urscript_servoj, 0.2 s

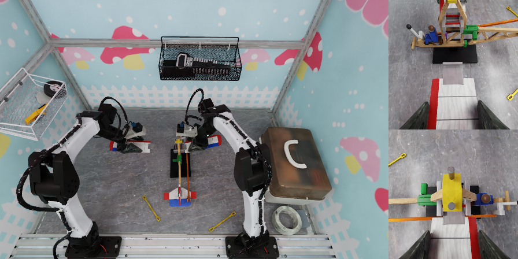R joints 21 118 108 -68 -33 -69, 379 -62 156, -4 57 -82, 100 5 -1, 59. L joints -4 106 91 -66 45 78, 366 158 170, 5 -71 -70, -100 -7 0, 59. Camera -117 -75 883, 63 -1 -78, 0 -100 1
servoj([0.3636, 2.0631, 1.8868, -1.1902, -0.5811, -1.1976]) # right
rq_move(104) # right
servoj([-0.0764, 1.8533, 1.5817, -1.1450, 0.7884, 1.3691]) # left
rq_move(103) # left

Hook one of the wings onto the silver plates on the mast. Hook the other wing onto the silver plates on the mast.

servoj([0.3266, 2.0372, 1.8000, -1.0921, -0.7000, -1.2346]) # right
rq_move(133) # right
rq_move(132) # left
